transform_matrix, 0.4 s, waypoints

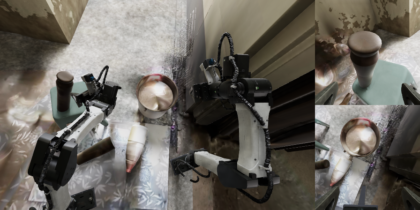R 271 -347 645, 46 -1 -89, 0 -100 1, 94. L 485 149 476, 72 65 -24, 54 -74 -39, 94. Camera 82 -6 1149, 31 -25 -91, -31 -94 15
right matrix: 0.885 -0.004 0.465 0.271 -0.001 -1.000 -0.007 -0.347 0.465 0.006 -0.885 0.645; gripper: 0.094
left matrix: 0.432 0.543 0.721 0.485 -0.153 -0.743 0.651 0.149 0.889 -0.391 -0.238 0.476; gripper: 0.094

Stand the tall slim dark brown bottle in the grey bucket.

left matrix: 0.404 0.587 0.702 0.494 -0.171 -0.705 0.688 0.151 0.899 -0.398 -0.185 0.475
